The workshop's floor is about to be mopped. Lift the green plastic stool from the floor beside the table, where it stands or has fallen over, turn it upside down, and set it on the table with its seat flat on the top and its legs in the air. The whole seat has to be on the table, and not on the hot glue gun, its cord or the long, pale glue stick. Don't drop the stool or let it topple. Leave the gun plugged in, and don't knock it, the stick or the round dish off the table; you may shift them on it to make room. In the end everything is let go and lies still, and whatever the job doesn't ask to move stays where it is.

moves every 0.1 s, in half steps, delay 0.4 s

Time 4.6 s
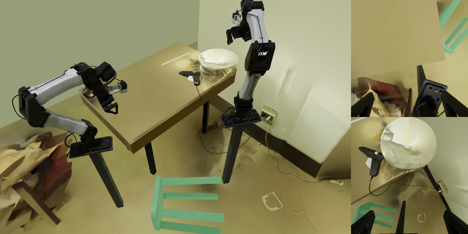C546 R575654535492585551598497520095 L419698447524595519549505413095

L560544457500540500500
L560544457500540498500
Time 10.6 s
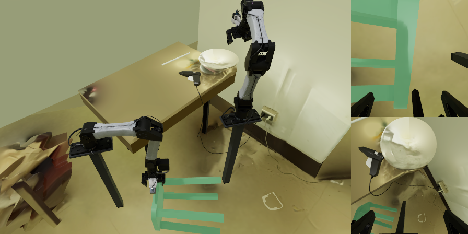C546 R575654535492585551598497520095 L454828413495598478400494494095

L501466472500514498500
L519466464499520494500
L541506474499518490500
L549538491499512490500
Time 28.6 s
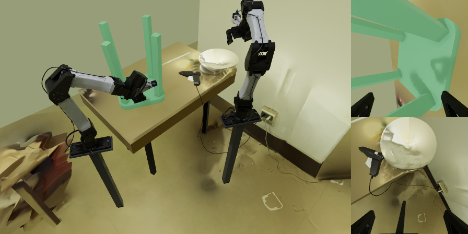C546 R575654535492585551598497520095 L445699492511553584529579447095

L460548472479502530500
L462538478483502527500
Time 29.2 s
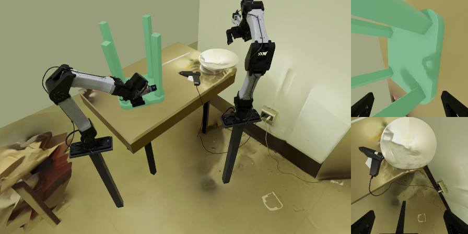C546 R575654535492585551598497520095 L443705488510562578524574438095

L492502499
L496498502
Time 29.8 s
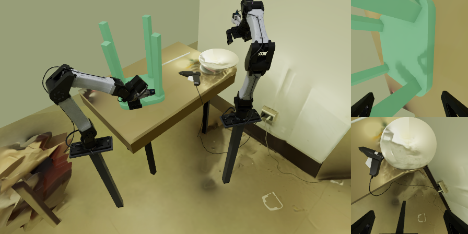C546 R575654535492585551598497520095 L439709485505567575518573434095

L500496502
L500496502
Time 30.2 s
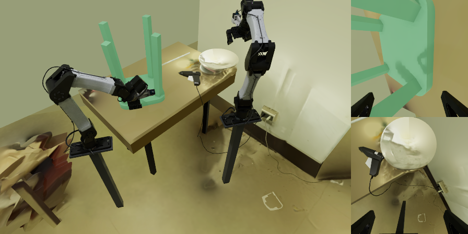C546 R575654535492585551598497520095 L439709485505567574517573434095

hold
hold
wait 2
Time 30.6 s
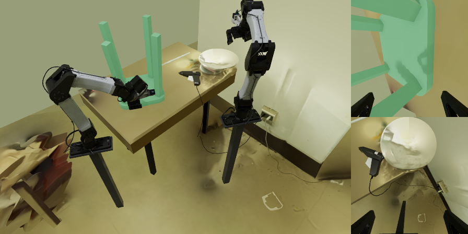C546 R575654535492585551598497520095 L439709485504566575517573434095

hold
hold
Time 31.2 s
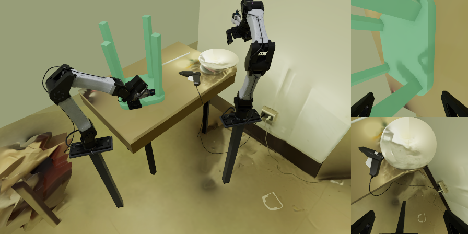C546 R575654535492585551598497520095 L439709486504566575517573434095

hold
hold
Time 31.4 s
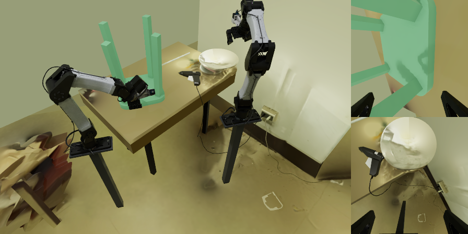C546 R575654535492585551598497520095 L439709486504566575517573434095

done
